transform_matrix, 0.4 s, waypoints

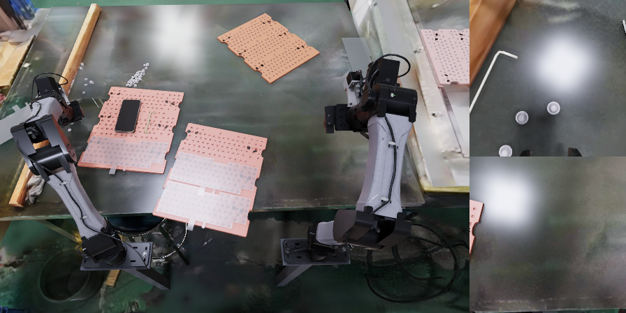R 273 -358 307, 47 -1 -88, -1 -100 0, 92. L 510 553 54, 48 22 -85, 41 -91 0, 25. Camera -194 -45 932, 51 -2 -86, -2 -100 1
right matrix: 0.885 -0.013 0.466 0.273 -0.011 -1.000 -0.008 -0.358 0.466 0.002 -0.885 0.307; gripper: 0.092
left matrix: 0.772 0.415 0.482 0.510 0.353 -0.910 0.217 0.553 0.529 0.003 -0.849 0.054; gripper: 0.025

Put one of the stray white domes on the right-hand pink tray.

left matrix: 0.774 0.420 0.473 0.538 0.360 -0.907 0.217 0.561 0.521 0.002 -0.854 0.008
